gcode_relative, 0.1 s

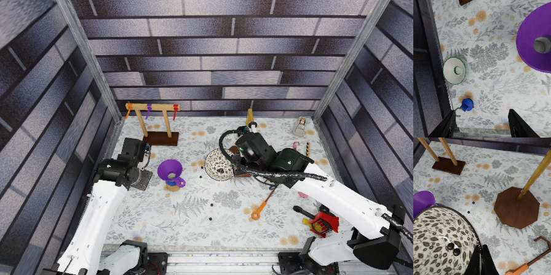R 276 -43 283, 62 31 -72, 32 -94 -14, 5. L 242 314 221, 43 22 -87, -23 -91 -35, 60. Camera -120 59 893, 63 0 -78, 0 -100 0

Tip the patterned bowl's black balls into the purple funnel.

T1 G91 G1 X10.5 Y24.0 Z-2.2 A-0.6 B-0.8 C1.1 S0.0
T2 G91 G1 X-3.1 Y6.2 Z1.1 A-3.4 B-1.4 C3.9 S61.4
